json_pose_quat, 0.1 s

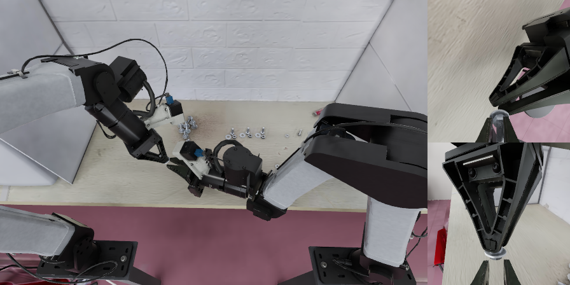R 197 125 100, 34 93 -11, 94 -33 12, 16. L 201 147 124, -9 -47 -88, -76 -54 36, 12. Camera -85 12 569, 60 3 -80, 3 -100 -1
{"right": {"position": [0.197, 0.125, 0.100], "rotation": [0.350, -0.582, -0.463, -0.570], "gripper": 0.016}, "left": {"position": [0.201, 0.147, 0.124], "rotation": [0.237, 0.874, -0.418, 0.065], "gripper": 0.012}}

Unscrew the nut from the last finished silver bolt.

{"right": {"position": [0.197, 0.123, 0.084], "rotation": [0.341, -0.596, -0.466, -0.558]}, "left": {"position": [0.202, 0.147, 0.126], "rotation": [0.239, 0.871, -0.423, 0.071], "gripper": 0.000}}
